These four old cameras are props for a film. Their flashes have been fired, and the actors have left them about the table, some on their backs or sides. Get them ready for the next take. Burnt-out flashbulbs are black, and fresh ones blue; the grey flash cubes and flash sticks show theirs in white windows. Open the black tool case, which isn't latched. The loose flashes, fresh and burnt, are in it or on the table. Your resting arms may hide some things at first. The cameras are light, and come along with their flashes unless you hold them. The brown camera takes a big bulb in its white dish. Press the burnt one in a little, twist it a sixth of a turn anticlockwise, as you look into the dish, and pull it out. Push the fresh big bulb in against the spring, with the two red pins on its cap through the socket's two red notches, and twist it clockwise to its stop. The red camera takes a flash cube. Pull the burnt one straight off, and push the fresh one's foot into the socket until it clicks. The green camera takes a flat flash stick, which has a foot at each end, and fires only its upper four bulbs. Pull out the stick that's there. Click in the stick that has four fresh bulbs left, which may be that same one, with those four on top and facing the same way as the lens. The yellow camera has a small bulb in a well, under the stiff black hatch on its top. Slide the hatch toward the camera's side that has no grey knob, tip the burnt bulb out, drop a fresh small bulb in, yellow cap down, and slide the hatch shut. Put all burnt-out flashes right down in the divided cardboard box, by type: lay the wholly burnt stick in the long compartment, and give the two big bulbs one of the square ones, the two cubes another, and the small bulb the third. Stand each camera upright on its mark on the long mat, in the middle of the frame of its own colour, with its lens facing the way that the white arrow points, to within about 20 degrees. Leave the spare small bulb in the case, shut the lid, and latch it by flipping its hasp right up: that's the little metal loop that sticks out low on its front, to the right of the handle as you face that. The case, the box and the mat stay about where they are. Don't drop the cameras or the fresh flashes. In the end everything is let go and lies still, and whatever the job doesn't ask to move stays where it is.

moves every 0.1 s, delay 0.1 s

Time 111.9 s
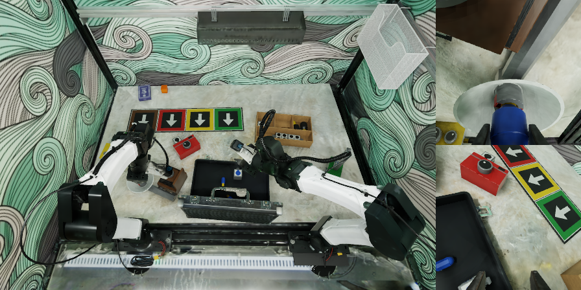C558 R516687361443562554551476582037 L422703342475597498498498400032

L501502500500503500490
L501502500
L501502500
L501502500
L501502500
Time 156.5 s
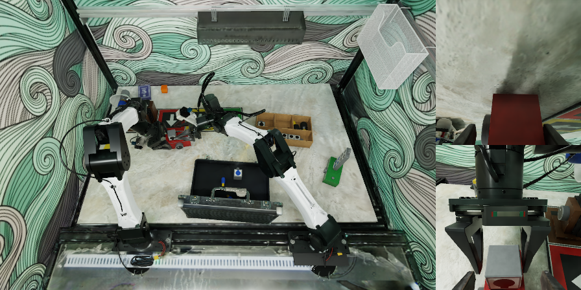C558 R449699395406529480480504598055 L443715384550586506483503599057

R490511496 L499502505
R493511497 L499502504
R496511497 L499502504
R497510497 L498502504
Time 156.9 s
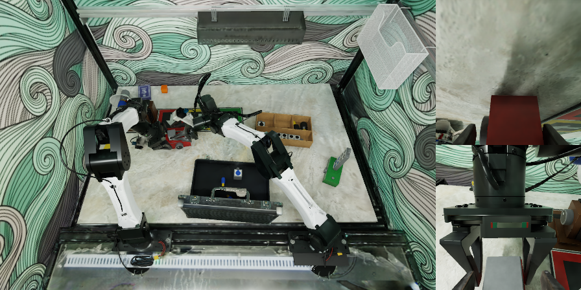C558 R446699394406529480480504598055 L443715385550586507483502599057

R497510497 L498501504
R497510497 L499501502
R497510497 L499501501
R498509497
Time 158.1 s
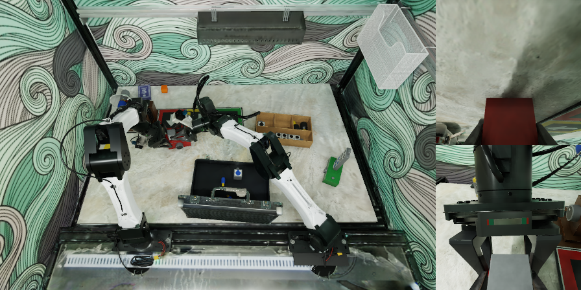C558 R446702393407529479480506598033 L443715386549587509483500598043

R501500502501500500485 L500499500499500500483
R500500502501500500485
hold
hold
L500501499
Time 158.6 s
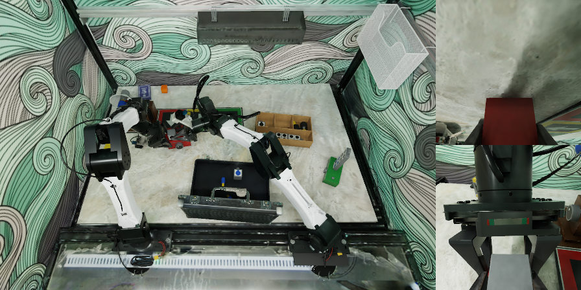C558 R445702393407530479480506598033 L443715386549587508483501598043

L500503499
L500505499
L500508499
R500483500 L500510499
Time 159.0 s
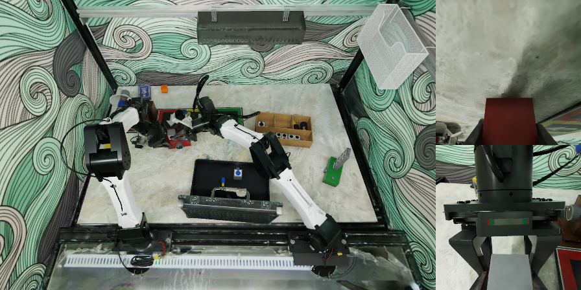C558 R445702393407530479479506598032 L443715386549587508483501598043

R500466500 L500512499
R500451500 L500507499
R500436499 L500501499
R498437498503498505490 L499501498
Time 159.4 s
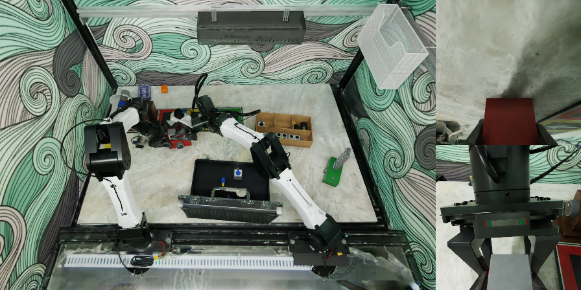C558 R446701394408533479481509598032 L443715386551586508483501598043

R497440497505498508490 L497503498
R496443497506497510490 L496505498500500503490
R496443497506497511490 L495506498500500504490
R496443497506497511490 L495506498500500504490
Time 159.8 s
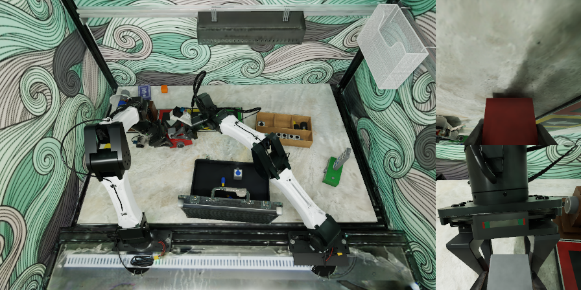C558 R446700394409537480483512598032 L444714386552585508483501599043

R496443497506497511490 L495506498500500504490
R496444497506497511490 L495506498500500503490
R496445497506497511490 L495506498500500503490
R496433497508497513490 L495506498500500503490
R496421497510497515490 L495506498500500503490
R496423498511497515490 L495506498499500503490
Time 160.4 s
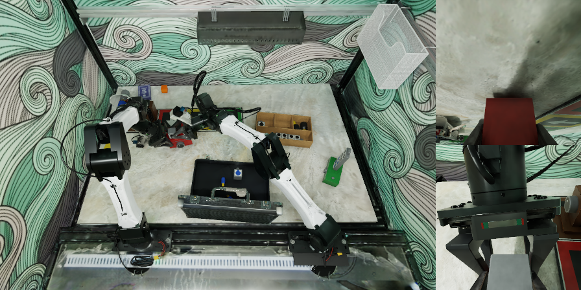C558 R447700394409537480484514598032 L444714386553585508483501599043

R496426498511496515490 L495509498499499504490
R495429498512496514490 L494512497498499504490
R495430498512496514490 L494513497498499504490
R495430497512496514490 L494513497498499504490
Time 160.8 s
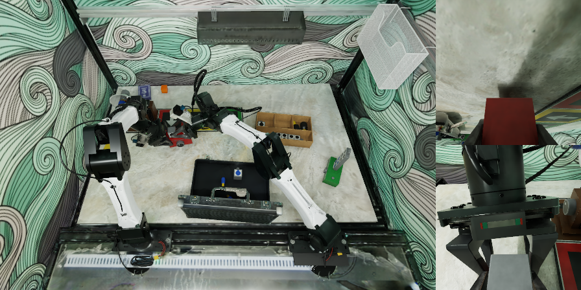C558 R447698394409536480484514598032 L444712386553584509484500599043

R495430498512496514490 L494513497498499504490
R495431498511496514490 L494514497498499504490
R496434498511496514490 L494516497497499504490
R496438498511496513490 L494518496496499504490
R497453498510498509490 L495517496496499503490
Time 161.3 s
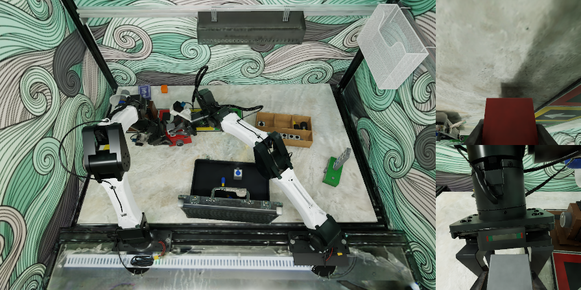C558 R446682393406527479479505598032 L443713386550586508484500599043

R500500500500500500490 L500500500500500500490
R500500500500500500490
R491553515489503490490
R488565522486506487490
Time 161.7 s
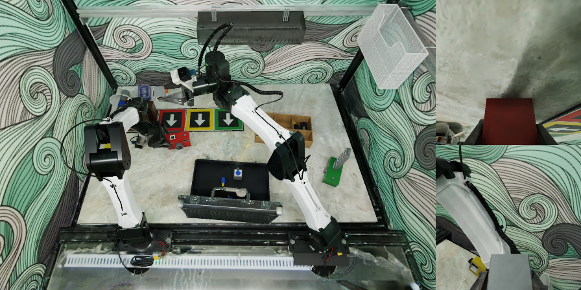C558 R450627382404502471473462588032 L443715385549587507484502599043

R484577529483509484490
R479593537479511481490
R475606543476512478490
R474611545474512477490
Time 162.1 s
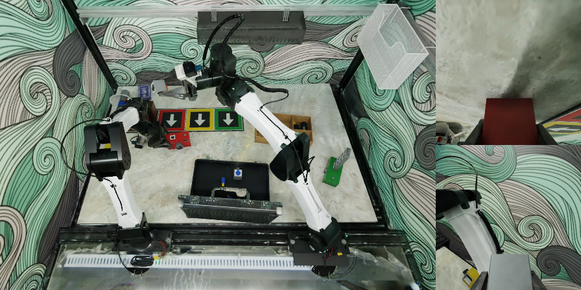C558 R453616377406498467472452583032 L443715385549587507484502599043

R475610544475512478490
R476606543476512479490
R478598538478510480490
R483580530482508484490
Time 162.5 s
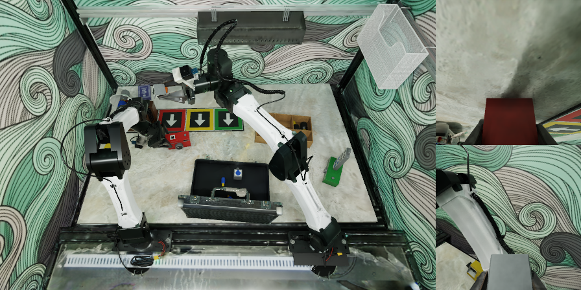C558 R450626382404502471473461588032 L443715385549587507484502599043

R489559520486506487490
R494536511490503491490
R498521504494501494490
R499512501496500497490
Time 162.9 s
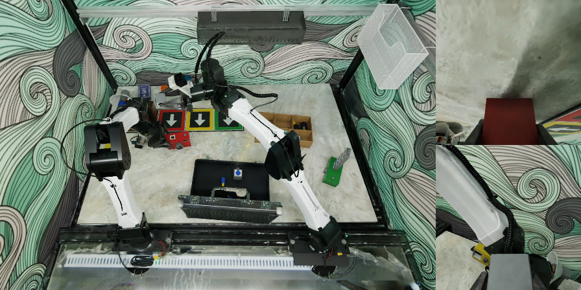C558 R447642388403509477475475594032 L443715385549587507484502599043

R500505499
hold
hold
R500497498
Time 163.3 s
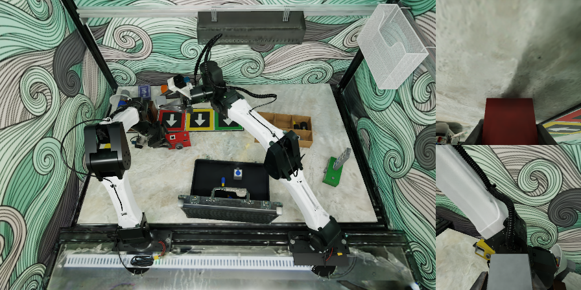C558 R447645389403511477475478594032 L443715385549587507484502599043

R500497499
R500496499
R500496499
R500497499
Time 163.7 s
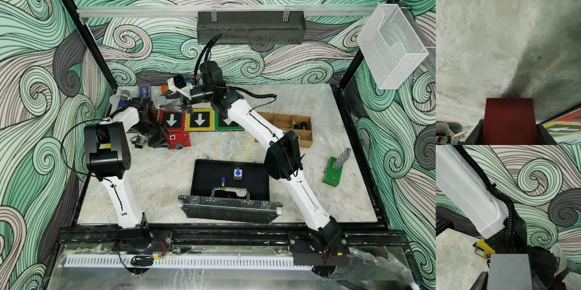C558 R447645389403511477476478594032 L443715385549587507484502599043

R500498499
R500498499
R500499499
hold
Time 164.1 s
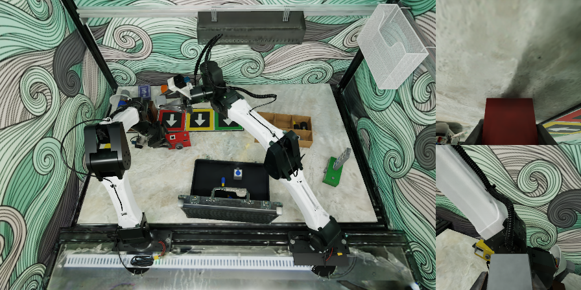C558 R447645389403510477476478594032 L443715385549587507484502599043

R508505517495508497490 L500500500500500500523
R515511535490516493490 L500500500500500500523
R529517554485525490490 L500500499500500500518
R543515568484531489490
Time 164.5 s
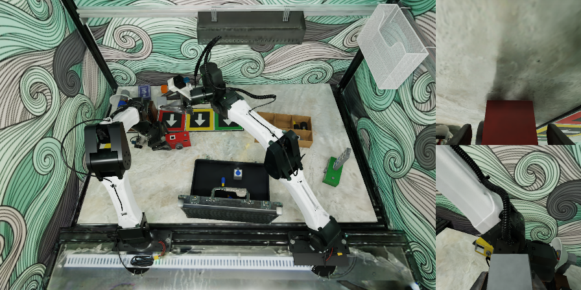C558 R448649392402513482480484597032 L442716385548588506484501599065

R557518574482536489490 L500497498499500498500
R563513572482537489490 L499495498
R567507562482538490490 L498491497
R568502555484538492490 L496488496
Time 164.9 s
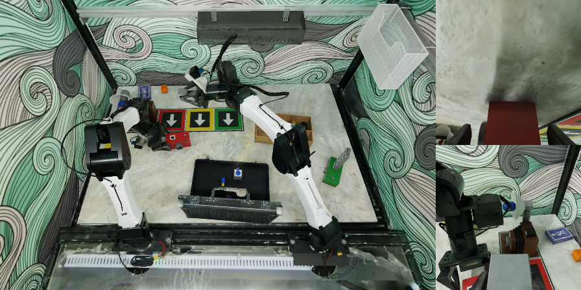C558 R465662414404525511513505599032 L442716384548588505484503599065

R574508544484540492490 L494482495499500498500
R578511540484541492490 L492475495499500498500
R582514532486543491490 L489463498
R584513527489543491490 L488453501
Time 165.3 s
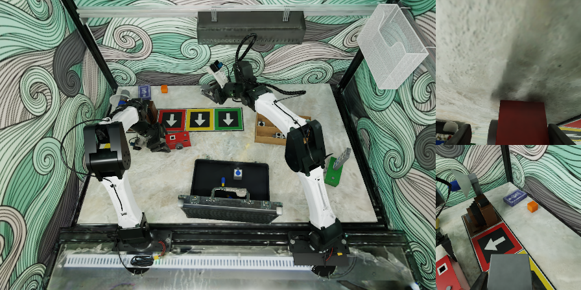C558 R488671426417541539550520584032 L441715382548588501484507598065

R586515515491543491490 L489447505505500499500
R586514510495543491490 L491444508508501499500
R585513504499543491490 L495456505507501499500
R584510502503543491490 L497469501505501499500
